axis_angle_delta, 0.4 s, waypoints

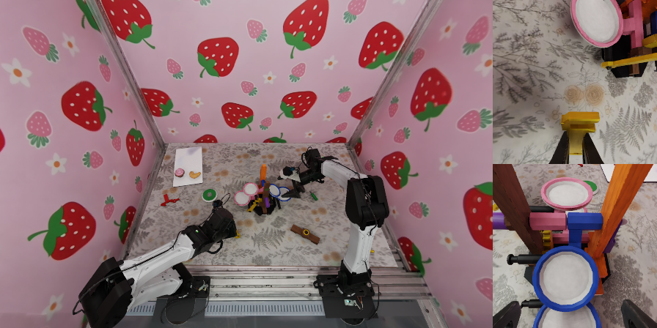R 378 -102 108, -5 82 -57, 100 8 3, 91. L 208 126 73, 51 -36 -78, 3 -90 44, 13. Camera -118 62 886, 63 0 -78, -1 -100 -1

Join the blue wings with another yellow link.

right position: -0.4 0.7 0.3; rotation: 0.77 0.51 0.37 3.4; gripper: 9.2
left position: 2.5 -5.7 1.7; rotation: -0.56 -0.60 0.57 20.7; gripper: 0.0
